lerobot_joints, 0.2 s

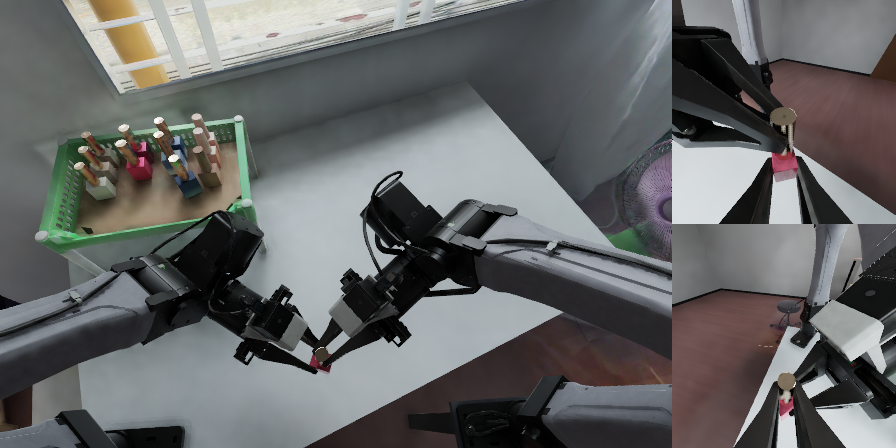R joints 40 86 54 -45 -73 -77, 99 -8 186, -57 78 -26, 80 60 1, 15. L joints -42 85 41 -16 72 59, 101 10 141, -52 -81 -28, -84 54 0, 25. Camera 32 -2 622, 48 -6 -87, -7 -100 3
{"right_j1.pos": 40.0, "right_j2.pos": 86.0, "right_j3.pos": 54.3, "right_j4.pos": -44.9, "right_j5.pos": -73.5, "right_j6.pos": -77.5, "right_grip.pos": 16, "left_j1.pos": -41.8, "left_j2.pos": 84.6, "left_j3.pos": 40.9, "left_j4.pos": -16.2, "left_j5.pos": 71.9, "left_j6.pos": 58.9, "left_grip.pos": 27}

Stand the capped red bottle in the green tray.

{"right_j1.pos": 40.0, "right_j2.pos": 87.6, "right_j3.pos": 51.1, "right_j4.pos": -39.3, "right_j5.pos": -73.5, "right_j6.pos": -77.6, "right_grip.pos": 0, "left_j1.pos": -41.7, "left_j2.pos": 84.7, "left_j3.pos": 40.9, "left_j4.pos": -16.4, "left_j5.pos": 71.7, "left_j6.pos": 59.3, "left_grip.pos": 0}
